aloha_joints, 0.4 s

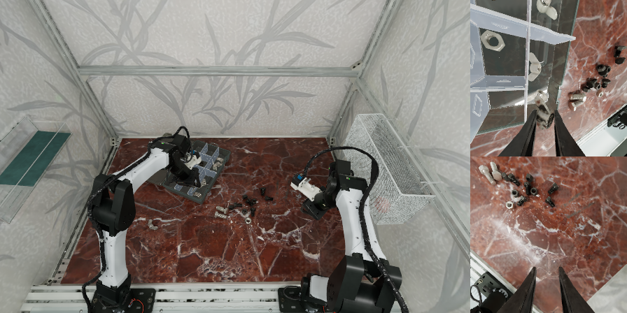R joints -14 75 65 -68 -19 -55, 258 -310 154, 27 27 -93, 69 -72 -1, 31. L joints -20 120 100 -60 21 -6, 397 99 81, 3 -39 -92, -27 -89 37, 23. Camera -118 -62 888, 64 0 -77, 0 -100 0
[-0.346, 2.095, 1.743, -1.041, 0.363, -0.099, 0.25, -0.236, 1.310, 1.129, -1.181, -0.327, -0.966, 0.33]

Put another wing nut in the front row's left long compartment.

[-0.372, 2.128, 1.658, -0.924, 0.385, -0.132, 0.38, -0.236, 1.310, 1.129, -1.181, -0.327, -0.966, 0.33]
